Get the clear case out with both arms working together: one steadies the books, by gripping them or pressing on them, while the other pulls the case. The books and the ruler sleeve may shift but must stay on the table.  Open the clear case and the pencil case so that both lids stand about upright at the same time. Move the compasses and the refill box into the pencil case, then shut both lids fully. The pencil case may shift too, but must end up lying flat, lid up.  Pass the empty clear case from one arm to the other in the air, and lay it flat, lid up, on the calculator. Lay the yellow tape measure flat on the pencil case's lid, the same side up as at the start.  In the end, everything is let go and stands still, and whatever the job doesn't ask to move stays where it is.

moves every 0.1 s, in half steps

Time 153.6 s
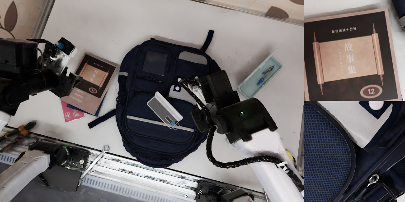C580 R538653268499599516588493546027 L438647298527587541583500444053

R449454486519470495500
R442450483520468497500
R445450487520468499500
R448450490520470499500
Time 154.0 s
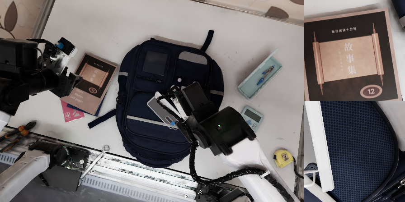C580 R528653262500599516578490562027 L438647298527587541583500444053

R449450492519478502500
R457450500520490505500
R460452504520496507500
R465456509518500508500
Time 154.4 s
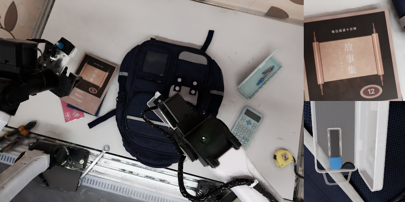C580 R521652258500599517572488569027 L438647298527587541583500444053

R469458510518504508500
R472458513516504508500
R475460514516504508500
R475460516516504508500
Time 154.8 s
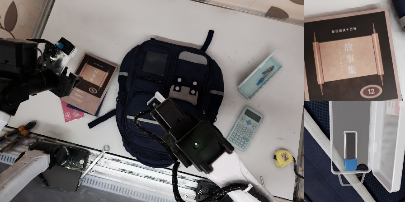C580 R519652256501598517572487569027 L438647298527587541583500444053

R475462514516504508500
R473462515516502508500
R478462518516502508500
R484460520517504510500
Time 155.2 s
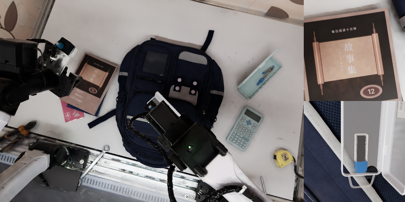C580 R516652255501598518571487569027 L438647298527587541583500444053

R487460524515504511500
R489460523515504511500
R489460523515502511500
R489460523515502511500
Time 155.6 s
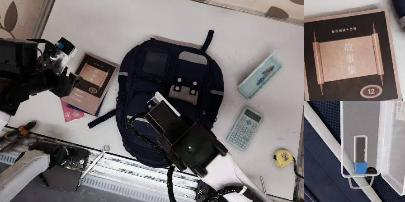C580 R516651256501598519572487568027 L438647298527587541583500444053

R491464521515502509500
R493472514512502507500
R496480509509502504500
R498486507507502504500
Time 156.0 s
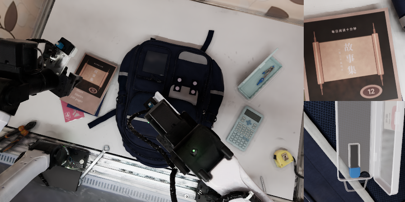C580 R515648257498597523573485567027 L438647298527587541583500444053

R497494505
hold
hold
hold
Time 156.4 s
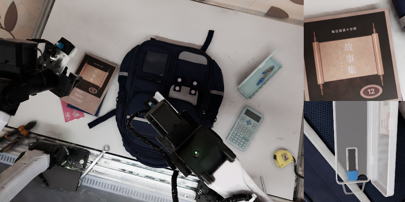C580 R515647258497597525573485566027 L438647298527587541583500444053

R501504498
R501504498
R501504498
R501504498
R501504498
R501504498
R501504498
R496516507491498496491
R488528517484496492491
R482538527477496489495
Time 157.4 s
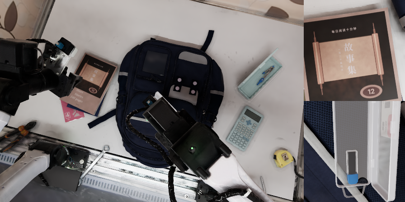C580 R514649260499597523573485567018 L438647298527587541583500444053

R477542530475494490500
R486542518480494495500
R495540505487494497500
R500538498492494500500
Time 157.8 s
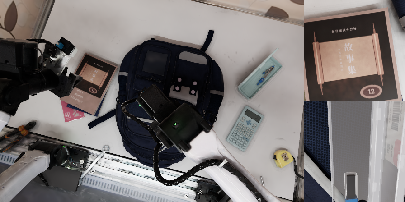C580 R512654264503599516572487568018 L438647298527587541583500444053

R500534498492494500500
R499536496492496500500
R498532499494496499500
R500536498494496499500
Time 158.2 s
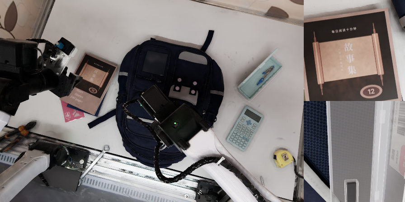C580 R512658264502599516572487568018 L438647298527587541583500444053

R500536498493496498500
R500536498493496498500
R500536498493496498500
R501534498491496498500
